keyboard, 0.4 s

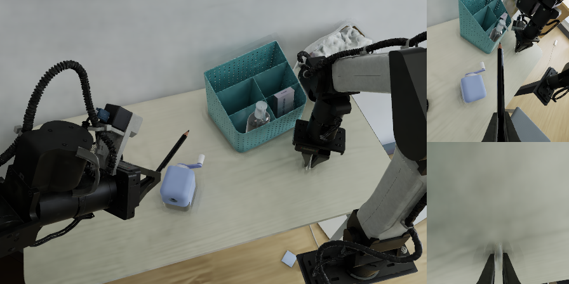R 216 725 406, -4 98 -17, 97 0 -24, 9. L -92 526 267, 63 60 50, 77 -41 -48, 7. Camera 739, 1 85 53, 100 -1 0

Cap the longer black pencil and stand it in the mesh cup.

R> d2 r24 s6 x6 L> x7
